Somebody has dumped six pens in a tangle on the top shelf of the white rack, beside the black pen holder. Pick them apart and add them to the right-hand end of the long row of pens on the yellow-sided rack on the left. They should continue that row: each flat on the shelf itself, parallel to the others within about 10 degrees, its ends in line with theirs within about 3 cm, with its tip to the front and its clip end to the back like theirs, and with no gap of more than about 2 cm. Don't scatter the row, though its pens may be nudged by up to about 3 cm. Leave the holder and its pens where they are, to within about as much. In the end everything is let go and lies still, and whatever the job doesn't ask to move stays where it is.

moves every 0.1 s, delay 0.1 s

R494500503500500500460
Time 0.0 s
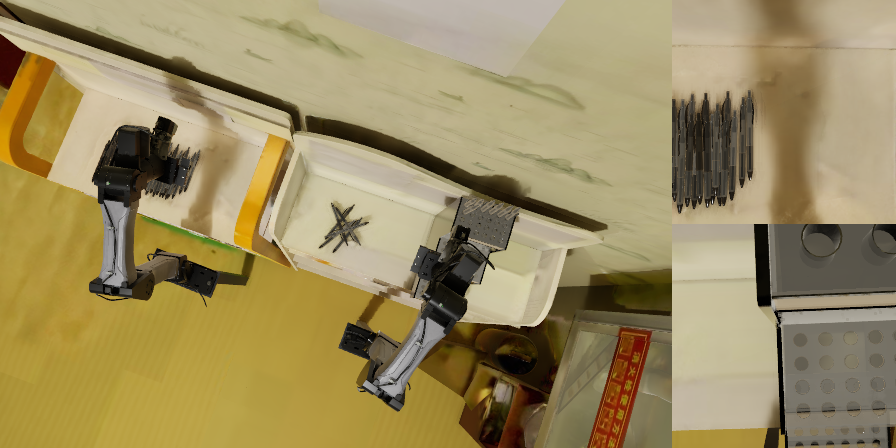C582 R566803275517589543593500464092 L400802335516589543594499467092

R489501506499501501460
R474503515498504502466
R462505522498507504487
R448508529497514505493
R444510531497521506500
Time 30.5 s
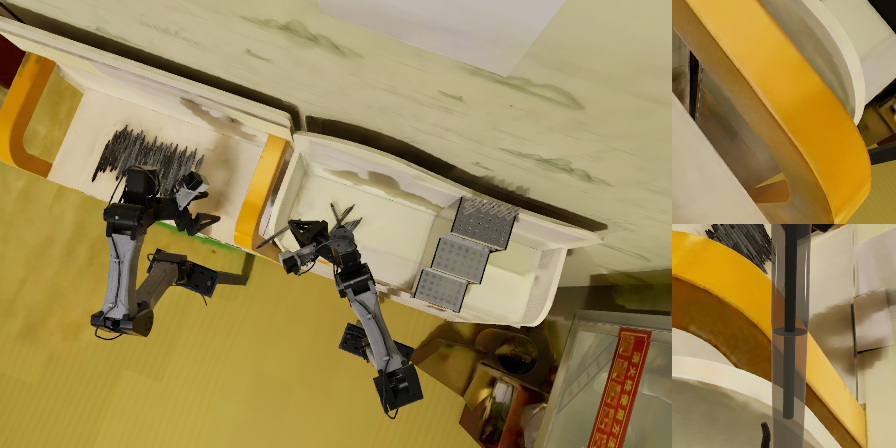C582 R468809295416525548497409542014 L428809301581558507539455419080

R445454494542483505490 L544475443440507477500
R455467501530490504490 L537478453440505486500
R469467505523496505490 L527480466450503492500
R478461507520499506490 L521483474457503496500
R489460507517501507490 L515485480467502498500
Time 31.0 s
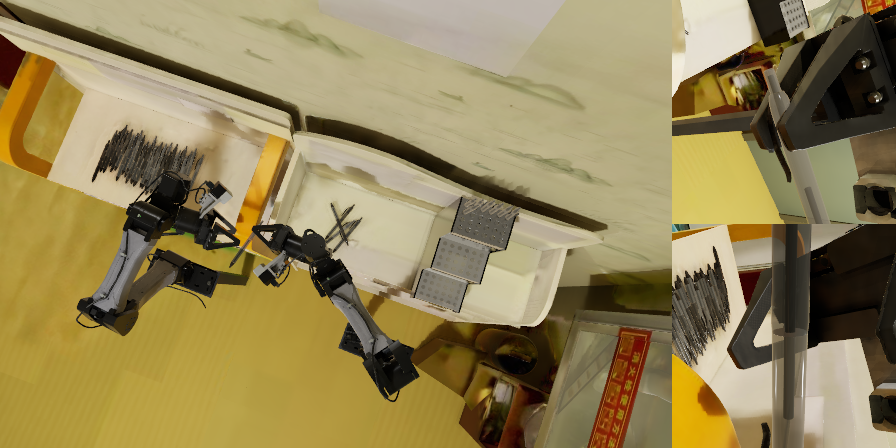C582 R450808292409515538491402517014 L441806286587541473528413458080

R496463507514501506490 L512486481473503498500
R499473505512501506490 L508487484482503497485
R499482505511501505490 L505487488488503495485
R499483504510501505490 L503486490493503494491
R500485503508501504490 L502487490495503494500
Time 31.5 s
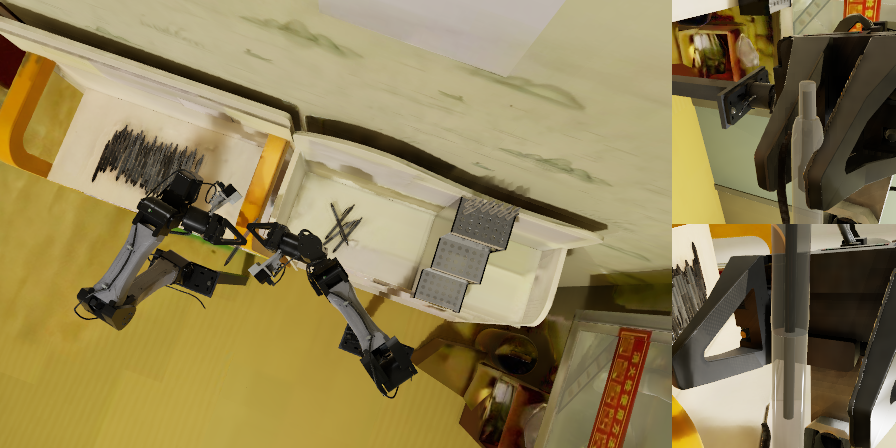C582 R448805294408510539494401511014 L445805284586536464531407482066

R500485502507500503490 L502488490496503494500
R500484501507500503490 L502489490497504494500
R500485501507500503490 L501489490497504494500
R500485501507500503490 L501488490498504494500
R500485501507500503490 L501488490498504494500
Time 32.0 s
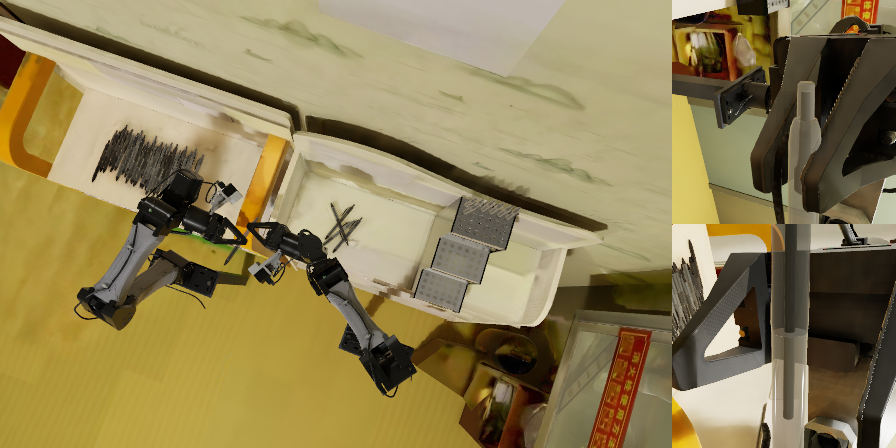C582 R448805294408509539495401510014 L445805284586535464531407484065

R500485501507500503490 L501488490498504494500
R500486501507500503490 L501488490498504494500
R500488501506500502490 L501488490498504494500
R501490501505500502490 L501489491498503495500
R501491501504500501490 L500491493499503496500
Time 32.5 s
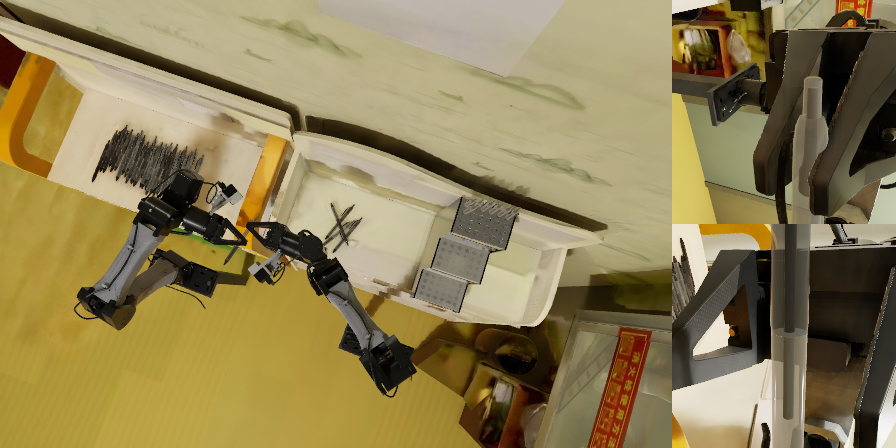C582 R448804294408507539496400507014 L445804283586533462529406484065

R500491501504500501490 L500494495500502497500
R500491501504500501490 L499495496
R501491501504500501490 L499496497
R501491501504500502490 L499496497
R500491501504500502490 L499497497
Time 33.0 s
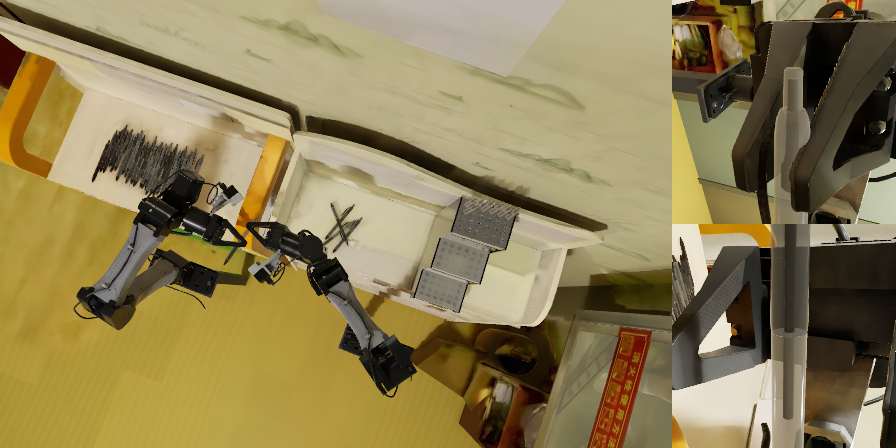C582 R448804294408507539496400507014 L445803282587531461527405485065

R501491501504500502490 L499497497
R501492501503500501490 L499497497
R501492500503500501490 L499497497
R501492500503500501490 L499497497
R501491500503500501490 L499497497
R501492500503500501490 L499497497
R501492500503500501490 L499497498
R501492500503500501490 L499498498
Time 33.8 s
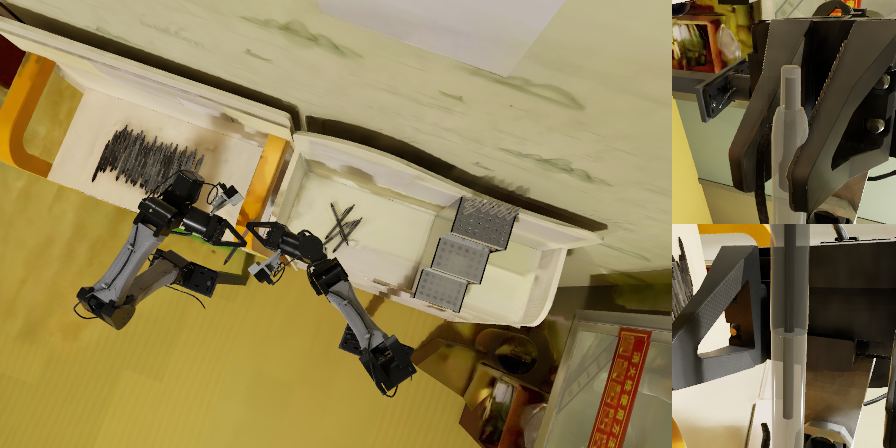C582 R448804294408506539496400507014 L445803282587530460526405485065

R501492500503500501490 L499498498
R501492500503500501490 L499498499
R501492500503500501490 L499498499500500500460
R501492500503500501490 L499498499500500500460
R501492500 L499498499500499500461
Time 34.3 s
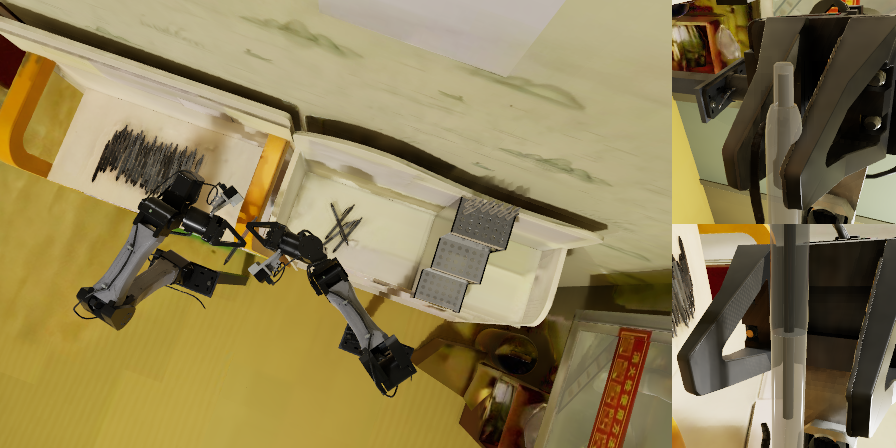C582 R448804294408506539496400506014 L445803282587530460525405484036

R501492500 L499498499500499500481
R501492500 L499498499500499500492
R501492501 L499500500
R501492501
R501493500
R500492500
R500492500
R500493500
R501493501
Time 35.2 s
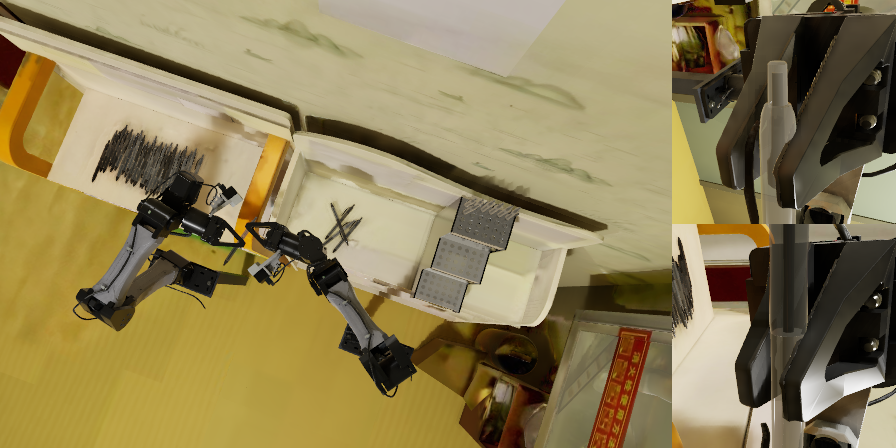C582 R448804294408506539495400505014 L445802281587530460525405484010

R501493501 L500500500
R501493501
R500493500501500501532
R501493500501500501532
R501493501501501501523
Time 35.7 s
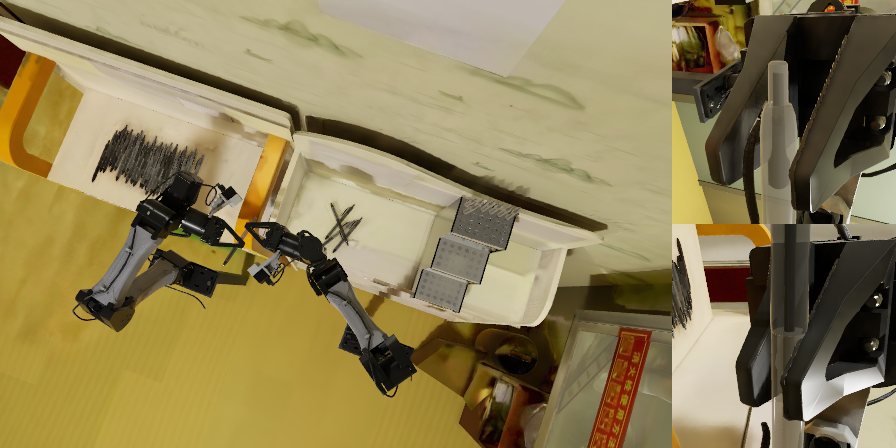C582 R447803294408506539496400505033 L445802281587530461525405484010

R501494501 L501501502
R501494501 L501501502
R501493501 L501501502
R508492500 L501501502
R515491499500501501500 L501501502
R532494502489505501500 L499501504504500499500
R547500503478508501500 L497500507509499498500
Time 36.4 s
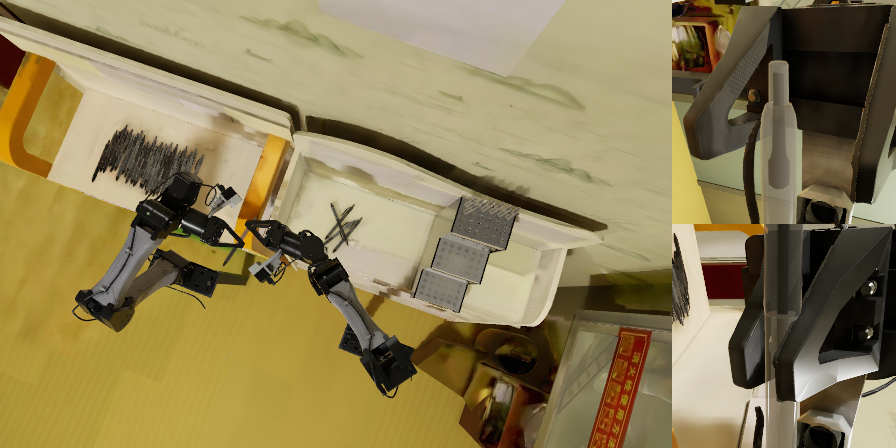C582 R450802295409505541497400504045 L445802281587530461526405484010

R552517509458516501500 L490500514522497497500
R549535513442521502500 L483501522534494496500
R543550516431528503500 L473506535548493503500
R543554518427535504500 L465510542557493510500
R545558514428542503500 L457521550551494524500
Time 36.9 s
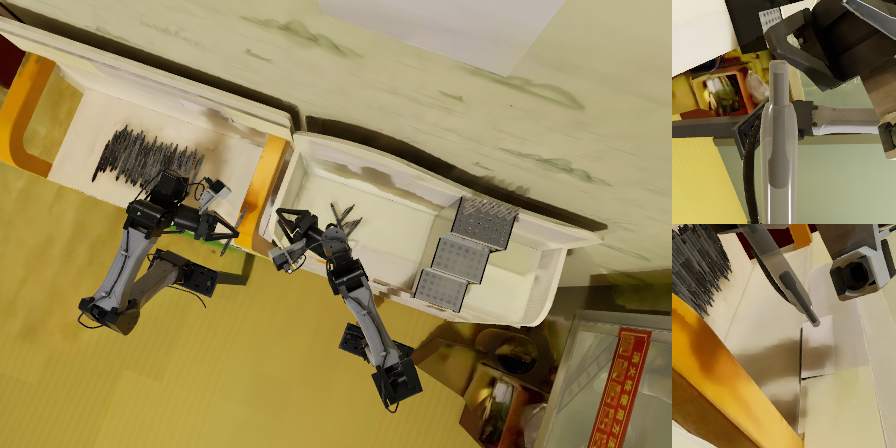C582 R468804301420524555506412547045 L440803290591536478525413458010

R547565510427546502500 L451533554541494535500
R552570501429552499484 L447544556524494543500
R556569494432555496484 L444551558510492547500
R560565485438559491491 L442557557498489549500
R563562480441562487500 L440556554493487549500
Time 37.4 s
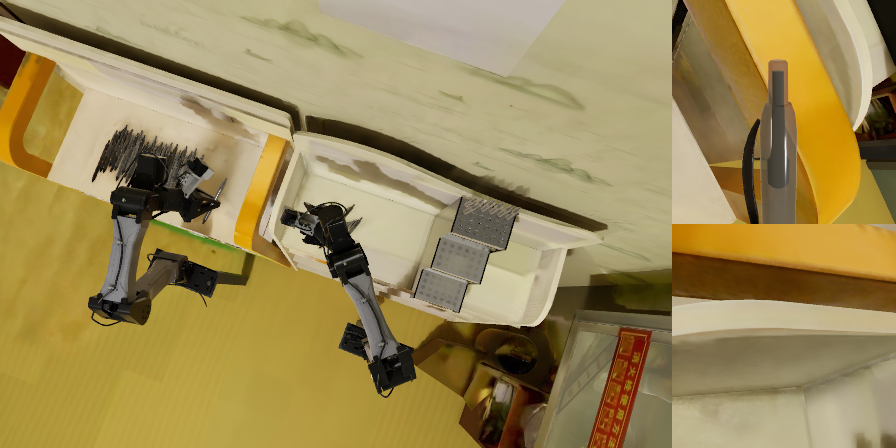C582 R483820307452567556547466581030 L425814311570571506557450435010

R563560477448561482500 L441557552490484547500
R562557475454559479500 L441555552490481546500
R552554478463547480500 L447555549492480541500
R543550483470537482500 L454553547495480537500
R531538486479524487500 L464544539500484529500
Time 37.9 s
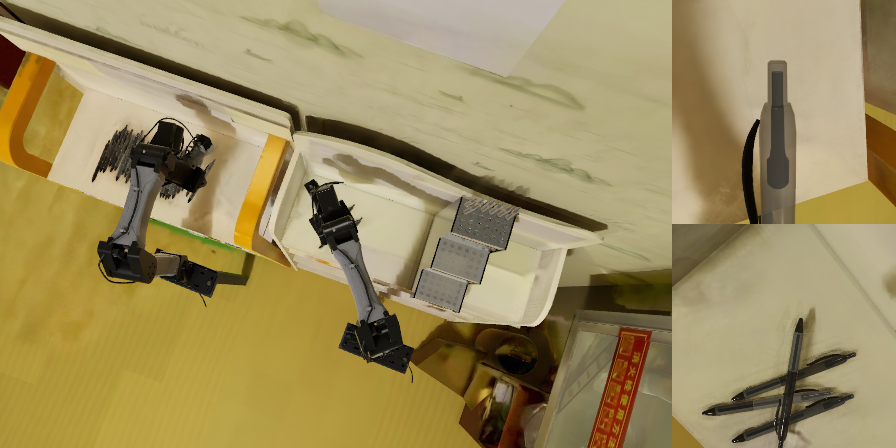C582 R498838306495596529587490548030 L408838329525597497586476454010

R521527489485515491500 L471539533503487523500
R514514489490509494500 L479529523505491516500
R511507489492506495500 L484524514503494511500
R510506489493504495500 L488516509502496508500
R510506489493504495500 L490510506501498507500
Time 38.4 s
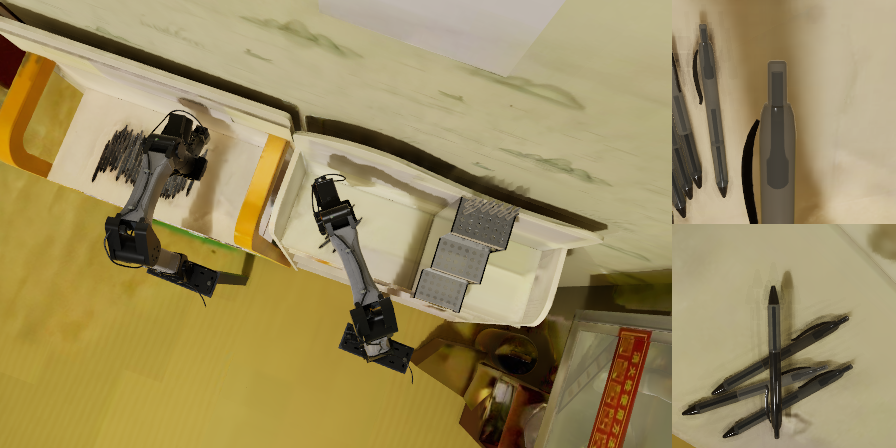C582 R502845306504598521593489536030 L402850338508600501593493465010

R510507488493503496500 L490508503500498507500
R509507488492503496500 L490508501499498507500
R509507488492503496500 L490508500499499506500
R509507488492503496500 L491508499499499506500
R509507488492503496500 L491508499498499506500
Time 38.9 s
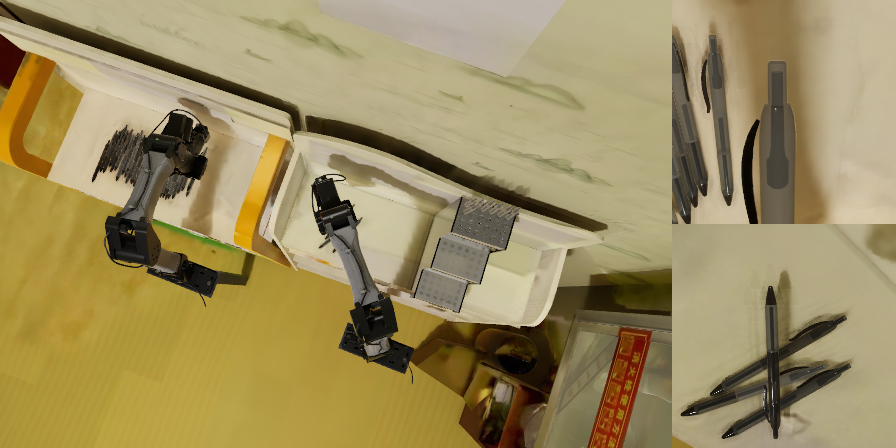C582 R502845306504598521593488535030 L402850339507600502594494465010

R509507488492502496500 L491507499498499506500
R509507488492502496500 L491507499499499506500
R508506489493502496500 L491507500499499506500
R508505490494502496500 L491507500499499506500
R507504491495502497500 L491507499499499506500
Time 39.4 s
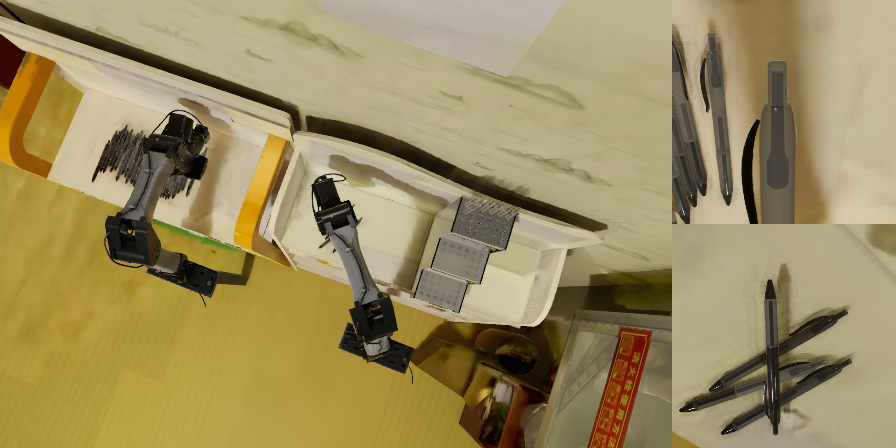C582 R503846305505598519593488535030 L402850339507600501594494466010

R507504491495502497500 L491507499498499506500
R507504491494502497500 L491507499498499506500
R507504491494502497500 L491507499498499506500
R507504491495502497500 L491506500499499506500
R507505491495502497500 L491507500499499506500
R507505490494502497500 L492506500499499505500
R507505490494502497500 L493505499499499505500
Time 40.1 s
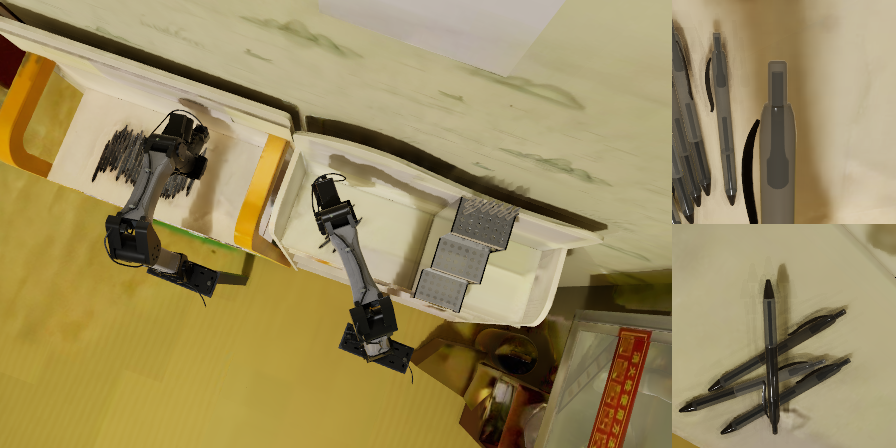C582 R503846306505598519593488535030 L401850339506600501594495466010

R507505490494501497500 L493505499499499504500
R507505491495501497500 L494505499499499504500
R507505490494501497500 L494505499498499504500
R507505490494501497500 L494505499498499504500
R507505490494501497500 L494505499499499504500
R507505490494501497500 L494504500499499504500
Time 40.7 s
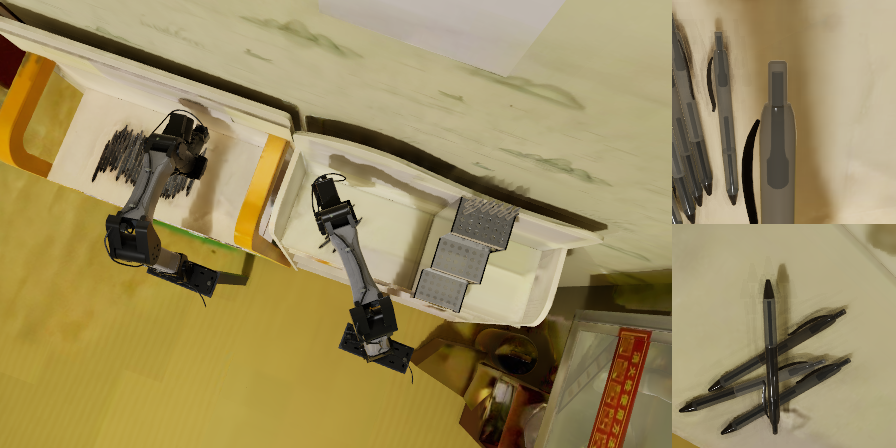C582 R503846306505598519593488535030 L401851339506600501594495466010

R507505490494501497500 L494504500500499504500
R506504492495501497500 L494504500499499504500
R504503495497501498500 L494504500499499504500
R502501497 L494504499499499504500
L494504500499499504500
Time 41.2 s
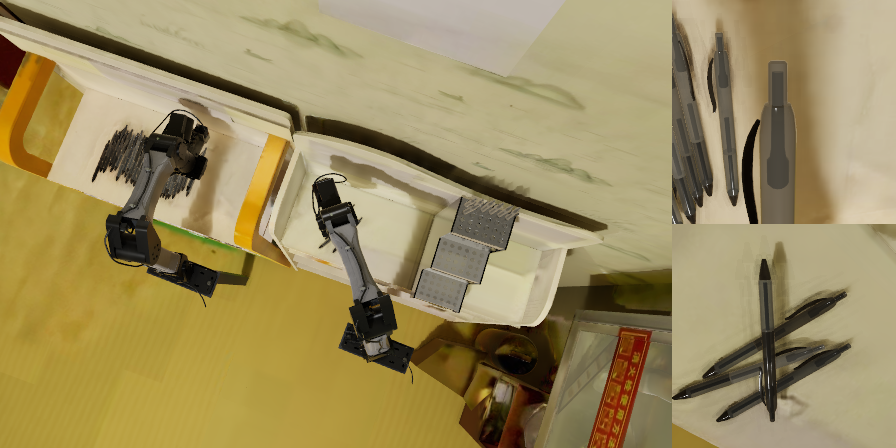C582 R504847303508599515593488535030 L401851339505600501594495466010

L494504500499499504500
R501506499498501500500 L494509501501499503500
R501512499497500501500 L493513501502499503500
R501530499493499502500 L490527503504499502500
R500546499490499504500 L488536506507499501500
R498558497488498505500 L488542509509499500500
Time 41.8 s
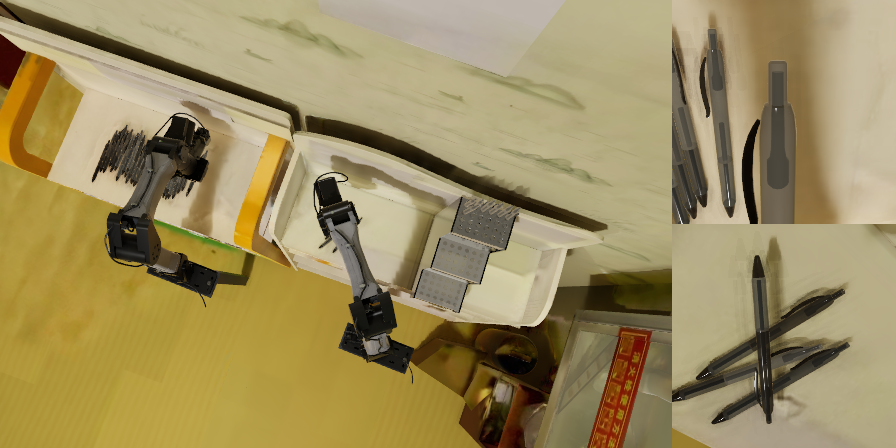C582 R506850304509599511593488534030 L401857338505600501594495466010

R496563497489497507500 L487541513512499499500
R493551498494496507500 L489532516512500500500
R492540500497496507500 L492526516511501500500
R491529501500496507500 L494518516509502500500
R491525502501497506500 L494518512506501501500
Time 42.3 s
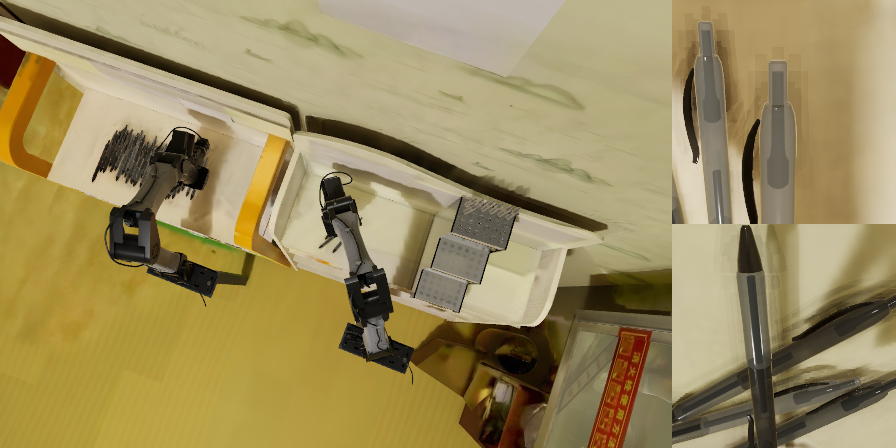C582 R507869302507600499594494535030 L398871337506600508594497467010

R493523499500497505500 L493517508503501501500
R494521499500497504500 L494516504
R494517498499497504500 L494511503
R495512498499498504500 L494507502
R495509497499498504500 L494504502
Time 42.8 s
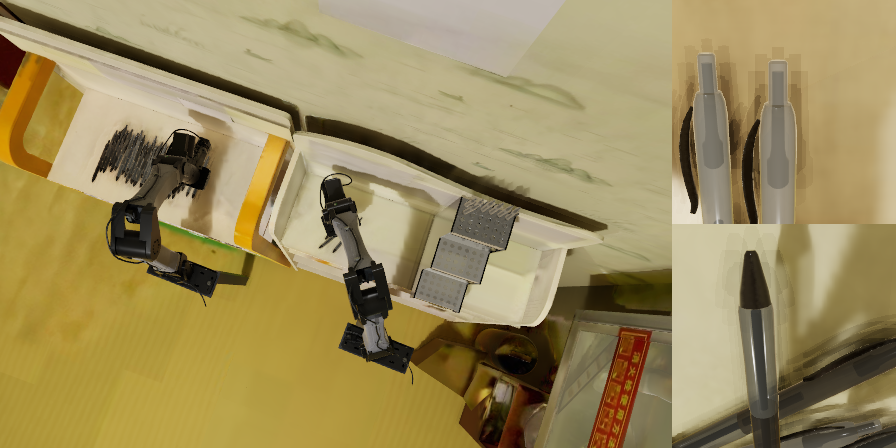C582 R506875303505600500593496535030 L397876339507599511594498466010

R495508496499498504500 L494504500
R495508496499498503500 L495504500
R496508495499498503500 L495504499
R496508495499498503500 L495504499
R496508495498498503500 L495504499
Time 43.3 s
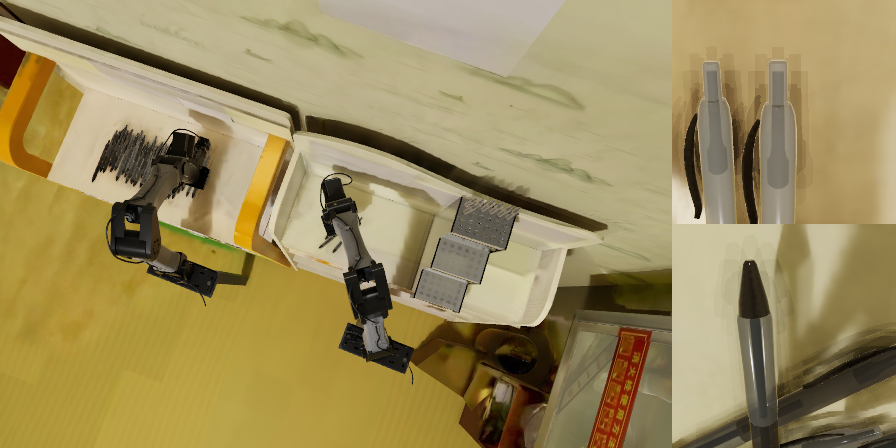C582 R506875303504600500594496535030 L397876340507599512594498466010

R496507495499498503500 L495504499
R495506496499498503500 L495504499
R495507496499498503500 L495504499
R496506496499498503500 L496503499
R496506496499498503500 L496503499
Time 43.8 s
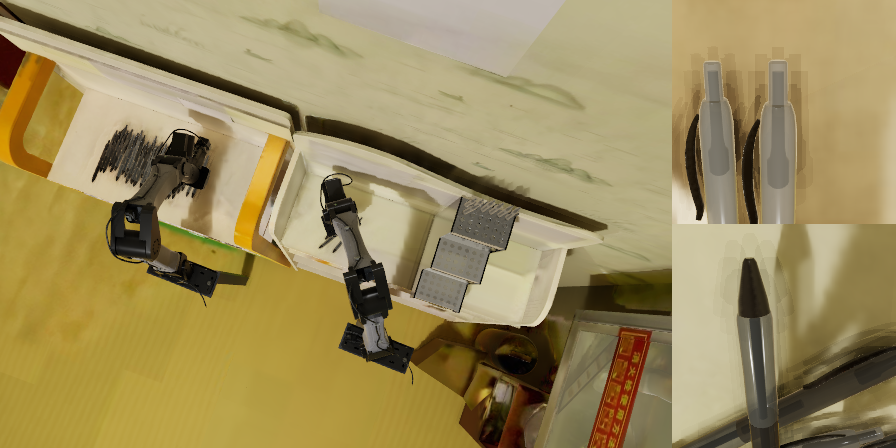C582 R506875303504600500594496535030 L397876340507599512594498466010

R495506496499498503500 L496503499
R496506496499498503500 L496503499
R496506496499498503500 L496503499
R496506496499498503500 L496503499
R496506496499498503500 L496503499
R495506496499498503500 L496503499
R496506496499498503500 L497503499
R497504498499498502500 L497503499
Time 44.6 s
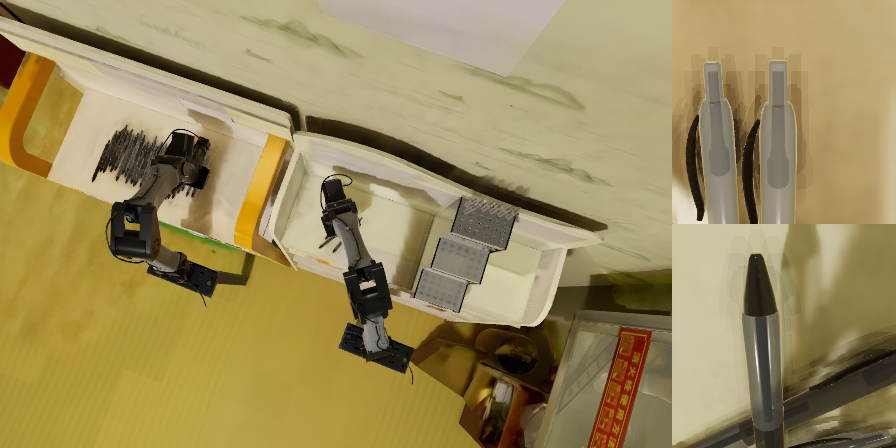C582 R506876302503600500593497536030 L397876340507599512594497465010

R497503498 L496503499
R498502499 L497503499
R498502499 L497503499
R498502499 L497503499
R496504498 L497503499
R495505497499498503500 L497503499
R495505497499498502477 L497503499
R496505497499498502477 L497503499
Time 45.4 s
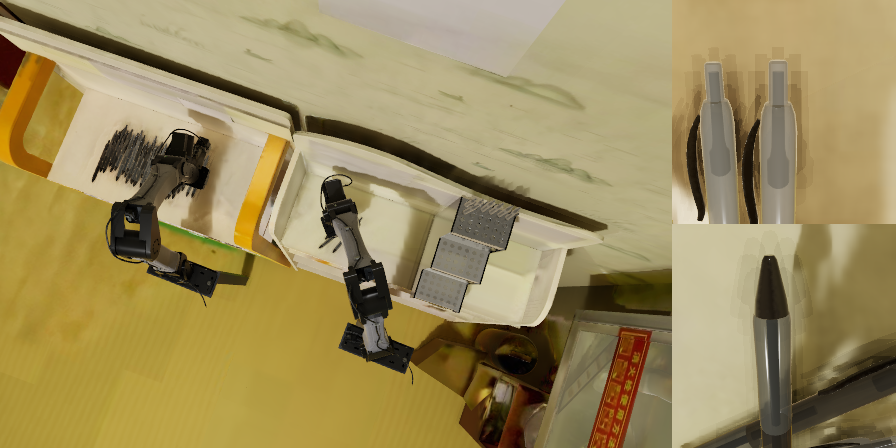C582 R505877302502600499593498537024 L397876340507599512594498465010

R497504498499499501489 L497503499
R497504497 L497503499
R498504498 L498503499
R498504498 L498503499
R498504497499499501504 L498503499
R498504497 L498503499
R498504497 L498503499
R497504498 L498503499
R498504497 L498503499
R498503498 L497503499
R498504498 L498503499
R498504498 L498503499
R498503498 L497503499
R498504498 L498503499
R498504498 L498503499
R498504498 L498503499
R498503498 L497503499
R498503498 L497503499
R498503498 L498503499
R498503498 L498503499
R498503498 L497503499
R498503498 L498503499
R498503498 L498503499
R498503498 L498503499
R498503498 L497503499500499501506
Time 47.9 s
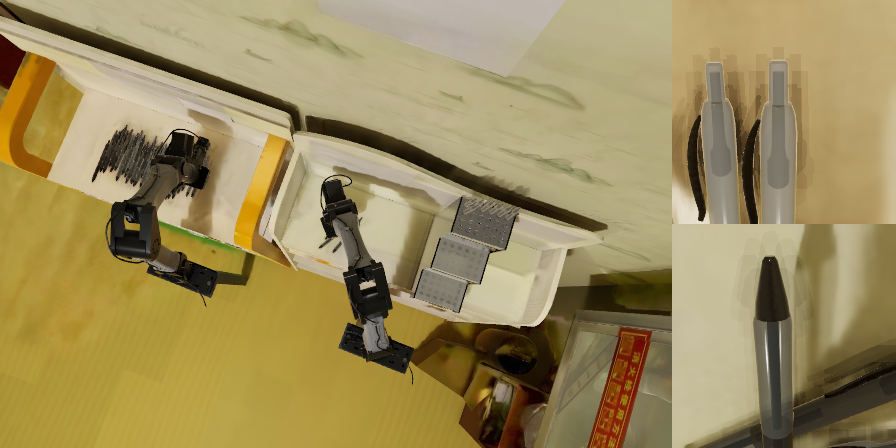C582 R505877302501600499593499538010 L397876340507599512594497465010

R499503498 L498503499500499501506
R499497498 L497503499500499501505
R499491498 L497503499
R498477498500499501500 L497497499
R497462497 L497490500
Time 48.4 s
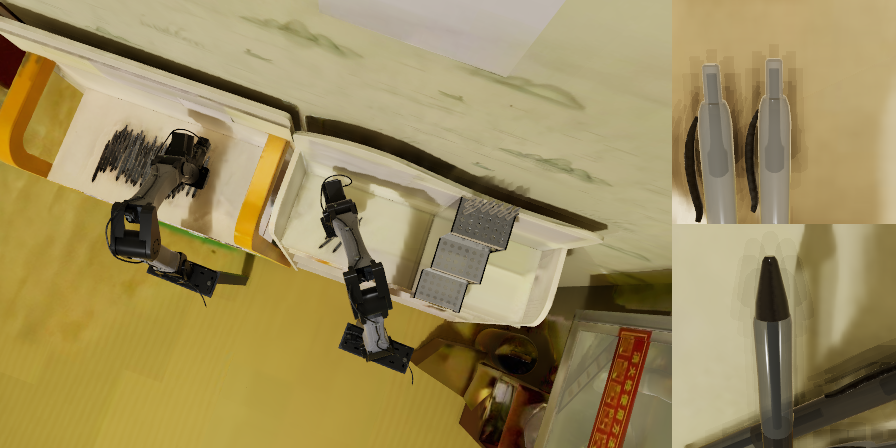C582 R505877302501600499593499538010 L397876340508599512594497465015

R492438496506492505500 L497475501500500501500
R489415498513487507500 L498461503
R479400498524475512500 L502435503502503498500
R470395499533465515500 L507414500504507495500
R463405497540457515500 L513401485506512489500
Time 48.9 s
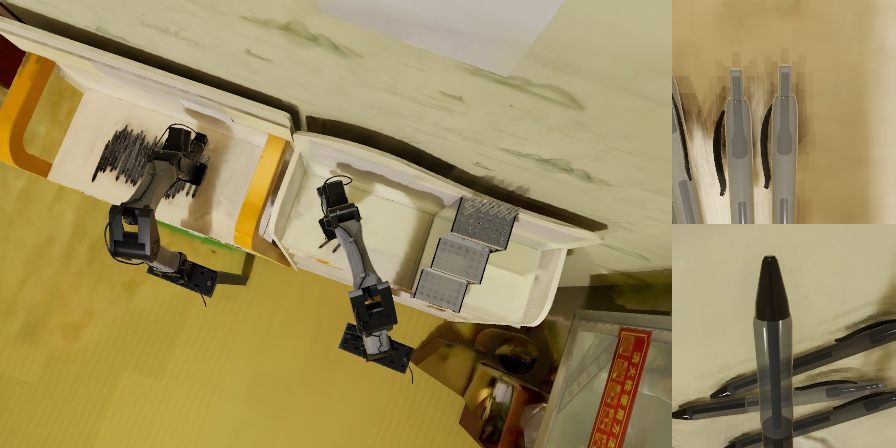C582 R502858301492599510587502550010 L397868342508599513594497465015

R461419495543453513500 L520401468506517484500
R459428498549451510500 L528409448506523479500
R457426503555451509500 L534415438508528476500
R455421503561452507500 L541421431511531473500
R454415502565453506500 L547424429514533470500
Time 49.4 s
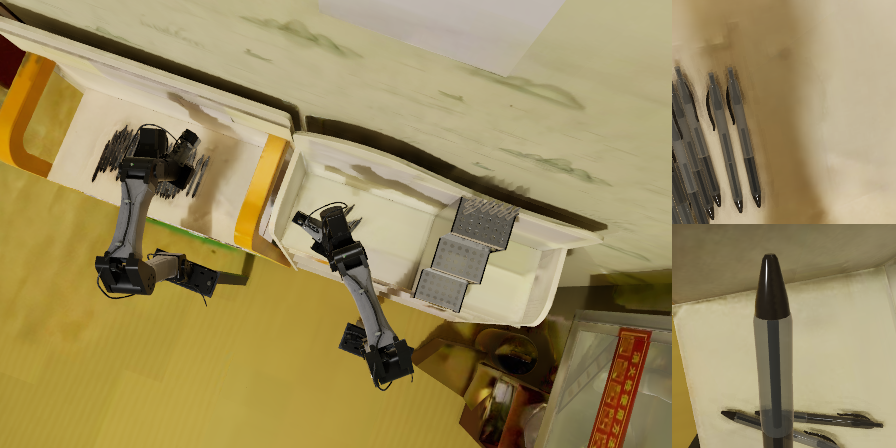C582 R489836296463584540547480586010 L402835334528593523583489445015

R454411498569456504500 L555430426514531466540
R455409494571459503500 L560434424513529462540
R453408490574463502500 L565440422502524457540
R452406488576466503500 L568447420490522454526
R448413491571473504500 L566459422467518457517
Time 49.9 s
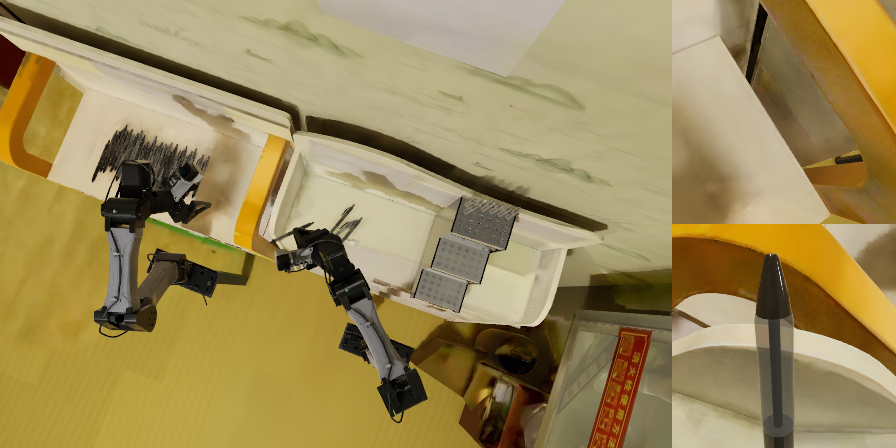C582 R474819292433548557503425566010 L419813311567571523554475420070

R446418495565479505500 L561464426449513461500
R451431503551487507500 L550469436439508472500
R458448509537493507500 L542474445435505482500
R472457511526499507500 L531477461444503491500
R481456511520502508500 L524481470453503496500
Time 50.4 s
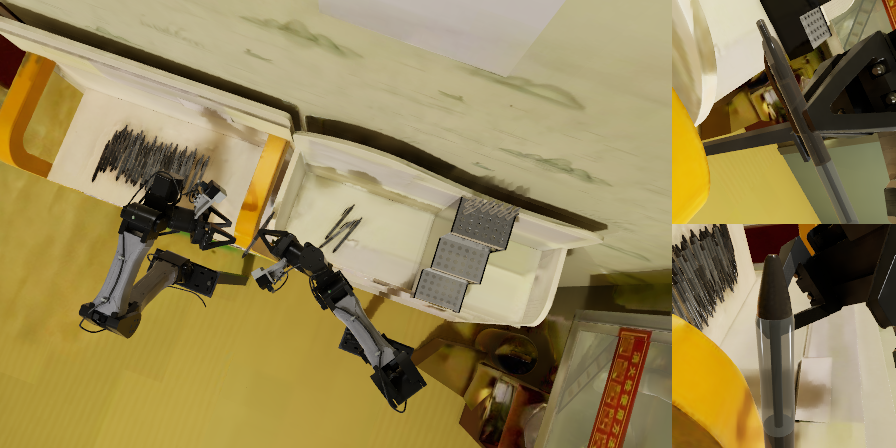C582 R453811291417520551489403519010 L439807288587544479527421445080

R491450509517503510500 L517483477463502498500
R497448508515504510500 L513484479471502498500
R500456506513504510500 L508484484480502497484
R500465506512504509500 L505483487488502496484
R500467505511504508500 L503485489493503495491
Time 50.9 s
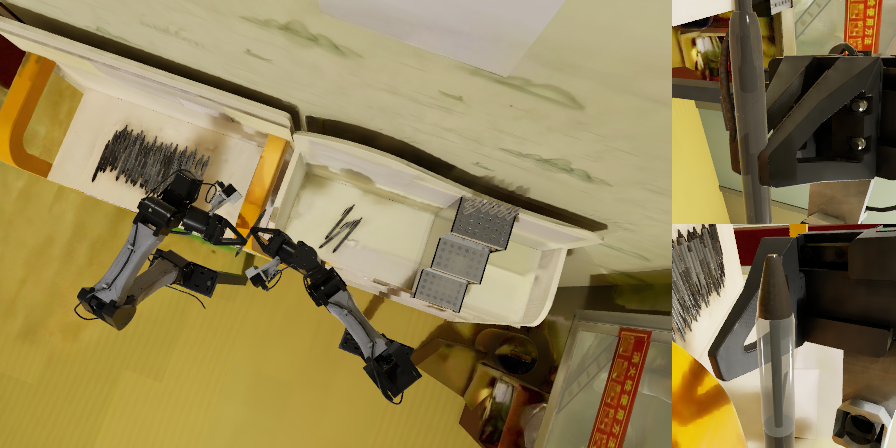C582 R450810292416515551490401512010 L444806284586536464531407480069

R501470504509504507500 L502485489495503494500
R502471503508504507500 L502485489496503494500
R502472502508504507500 L501486489497503494500
R502473502507503506500 L501486489497504494500
R502474502507503506500 L501486488498504494500
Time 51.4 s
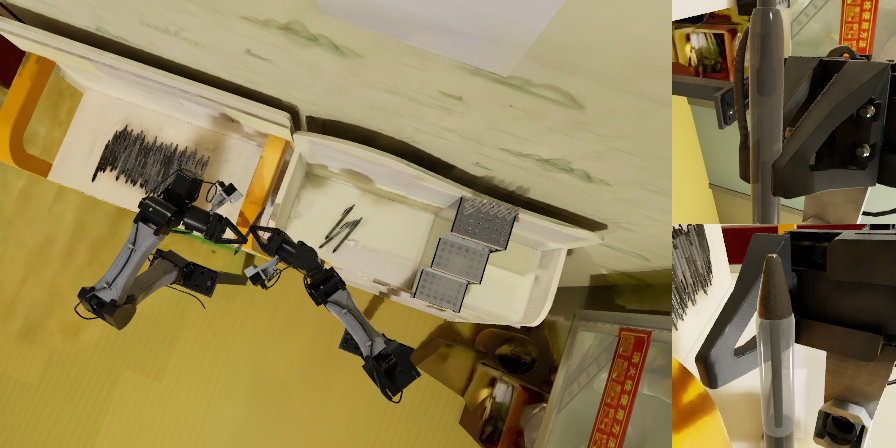C582 R449809293415512552491401509010 L445806284586535464531406484065

R502474502507503506500 L501487488498504494500
R502473502507504506500 L501487488498504495500
R502474502507504506500 L501486488498504494500
R502474502507504506500 L500486489498504494500
R502474502506503506500 L500487489498503494500
R502474502506503506500 L500486489498503495500
R502474502506503506500 L500486489498503495500
R502474502506504506500 L500486489498503494500
R502474502506504506500 L500486489498503494500
R502474502506504506500 L500486489498503495500
R502474502506503506500 L500486489498503495500
R502474502506503506500 L500486489498503495500
R502475502506503505500 L500486489498503494500
R502476501506503505500 L500486489498503494500
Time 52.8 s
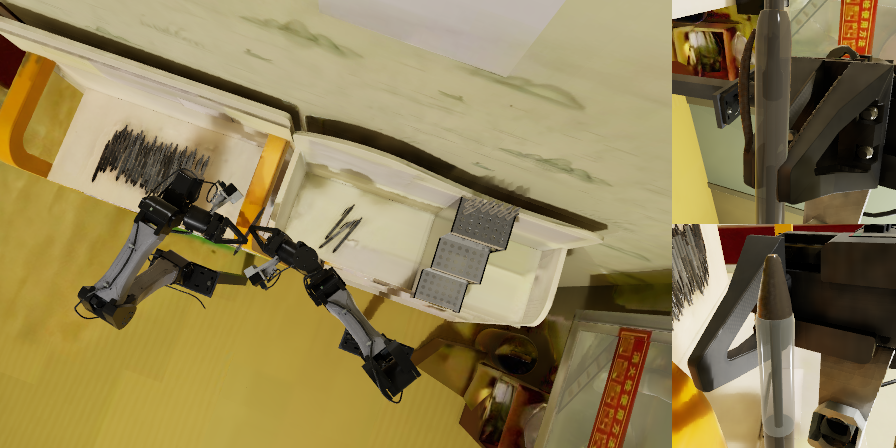C582 R449808293415511552492401508010 L445806284586535463531406484065

R502476501505503505500 L500487489499503495500
R502476501506502505500 L500488490499503496500
R502477501505502505500 L500489490499503496500
R502476501505502505500 L500489491499503496500
R502477501505503505500 L500489491499503496500
R503469502508504507500 L499485487499504494490
R503462502510505509500 L499481483499505492490
R503461502510504509500 L499481483499505492494
